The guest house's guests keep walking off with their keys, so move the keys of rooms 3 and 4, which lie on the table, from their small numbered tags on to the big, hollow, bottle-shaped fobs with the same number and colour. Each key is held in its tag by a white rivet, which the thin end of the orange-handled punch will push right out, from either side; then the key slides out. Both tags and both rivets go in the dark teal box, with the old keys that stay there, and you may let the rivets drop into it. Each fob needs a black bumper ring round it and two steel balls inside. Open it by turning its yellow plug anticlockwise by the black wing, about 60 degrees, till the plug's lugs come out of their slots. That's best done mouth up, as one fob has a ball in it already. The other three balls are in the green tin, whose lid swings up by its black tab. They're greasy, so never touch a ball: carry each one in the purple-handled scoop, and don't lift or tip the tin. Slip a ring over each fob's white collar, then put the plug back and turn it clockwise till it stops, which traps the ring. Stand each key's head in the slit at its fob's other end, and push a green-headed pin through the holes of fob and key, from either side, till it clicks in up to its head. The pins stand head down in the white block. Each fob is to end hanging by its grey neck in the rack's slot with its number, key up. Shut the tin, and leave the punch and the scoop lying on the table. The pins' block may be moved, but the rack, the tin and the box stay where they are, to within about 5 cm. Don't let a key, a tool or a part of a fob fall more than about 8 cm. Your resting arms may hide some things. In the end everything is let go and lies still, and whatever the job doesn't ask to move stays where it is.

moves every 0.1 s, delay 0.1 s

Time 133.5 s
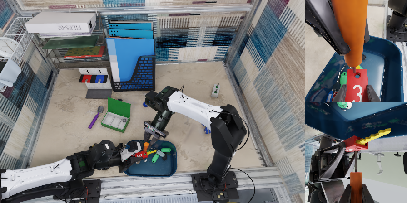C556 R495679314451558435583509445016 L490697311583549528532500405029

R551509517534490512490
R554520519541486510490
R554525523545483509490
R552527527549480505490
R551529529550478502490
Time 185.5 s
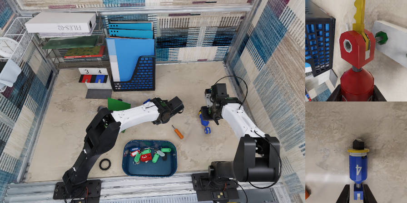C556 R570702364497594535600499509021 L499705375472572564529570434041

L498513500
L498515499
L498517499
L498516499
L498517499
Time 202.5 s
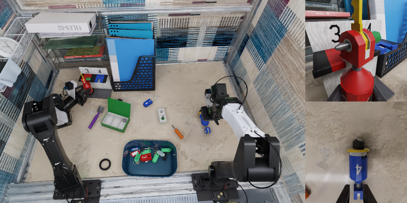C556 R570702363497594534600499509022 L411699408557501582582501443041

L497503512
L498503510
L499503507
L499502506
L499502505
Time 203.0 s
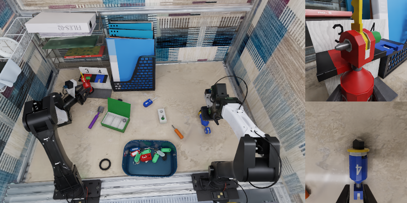C556 R570702363497594534600499509022 L410699410557501582582501443041

L499502505
L499502505
L500502505
L500502503
hold
hold
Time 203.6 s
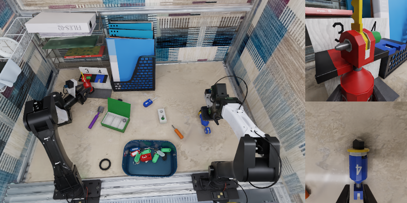C556 R570702363497594534600499509022 L411700411558502582582501442041

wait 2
L499499503
L500500505500499500490
L500499507
L501500508
L501501508
L501501507
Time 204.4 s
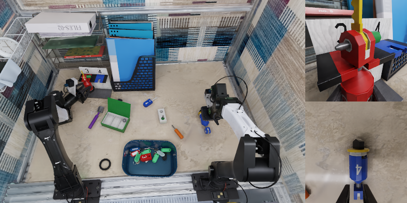C556 R570702363497594534600499509022 L411700413557501582582501443041

L500502505
L500502503
L500503502
L500503501
L500503500
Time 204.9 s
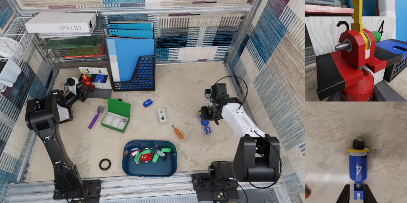C556 R570702363497594534600499509022 L411701415557502582582501443041

L500503500
hold
hold
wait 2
L500501499501499500516
L500501499501500500516
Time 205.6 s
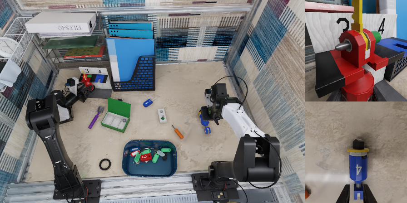C556 R570702363497594534600499509022 L411701415557502582582501443041

L500501499500500500514
L500504499
L500505499
L500505499
L495505493
L490505487
L484504478
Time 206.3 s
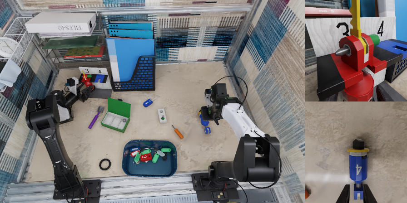C556 R570702363497594534600499509022 L411701415556500583583503444055

L479501471
L478494470
L482485473503501501500
L491479482505502502500
L498477489506502502500
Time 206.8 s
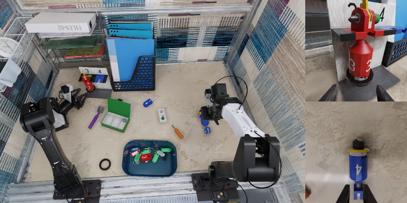C556 R570702363497594534600499509022 L404706407554504584584496446055

L501480494505502502500
L501484494504502501500
L500485495503502501500
L500485495503501501500
L499487496503501501500
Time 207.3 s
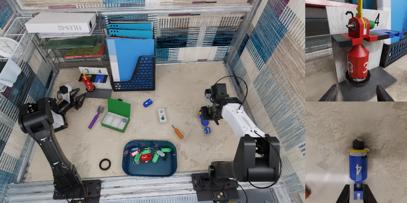C556 R570702363497594534600499509022 L403703405556502583583499444055

L498491498
L498498499
hold
hold
hold
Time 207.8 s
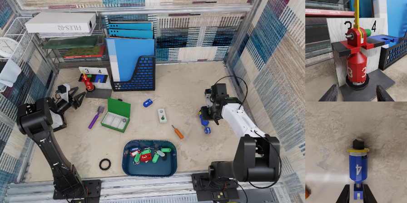C556 R570702363497594534600499509022 L403700404556501583583501444055

R501506500500500500536
R502511500500500500536
R503517499499500500520
R504522498
R504518497
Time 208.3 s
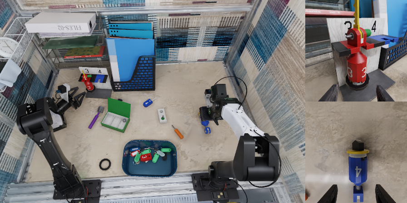C556 R570704364498594534600499509057 L403700404556501583583501444055

R502511499
R501506499
R501506498
R501506497
R501506496
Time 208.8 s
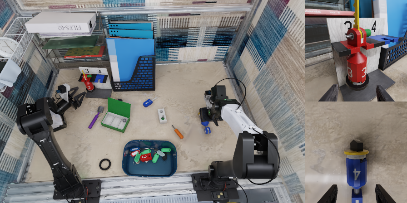C556 R571706364498594534600499509057 L403700404556501583583501444055

R500505497
R500503498
hold
hold
hold
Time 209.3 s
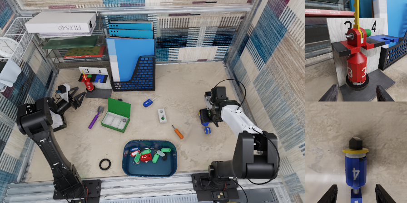C556 R571708363498594534600499509057 L403700404556501583583501444055

hold
R499508502
R499515503
R500521505
R500521507
R500518510
R499517511503499500500
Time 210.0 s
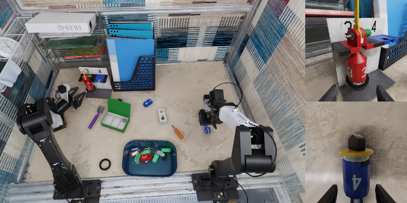C556 R571715363498595531600499509057 L403700404556501583583501444055

R499510510504499500500
R499504508503499500500
R500498506503500500500
R500497505
R500498503
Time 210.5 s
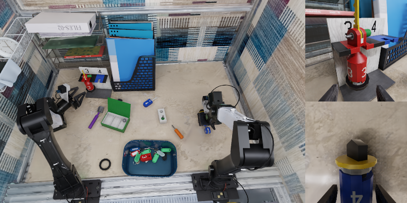C556 R571719365497594533600499510057 L403700404556501583583501444055

R500499502
R499499502
hold
hold
hold
R500499501500500500460 L500500500500500500476
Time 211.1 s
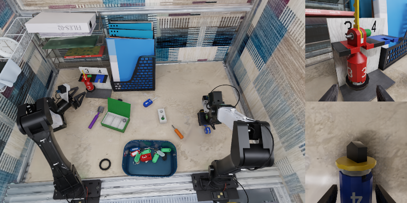C556 R571719366497594534600499510057 L403700404556501583583501444055

R500499501500500500460 L500500500500500500476
R500499501500500500461 L500501500500500500488
R500499501500500500461
R500499501500500500461
hold
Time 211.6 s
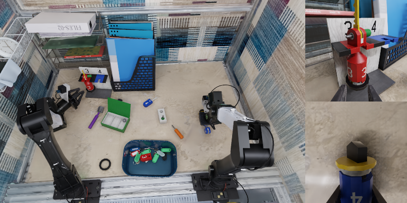C556 R571719366497594534600499510040 L403700404556501583583501444032

R500486501 L509495490496500500500
R500472500 L518490481492501501500
R480462498508493505490 L533479464486502502500
R461457495517487510490 L540464456485502505500
R441463490523480516490 L550461448482504507500
R431475487525475520490 L553470443477505508500
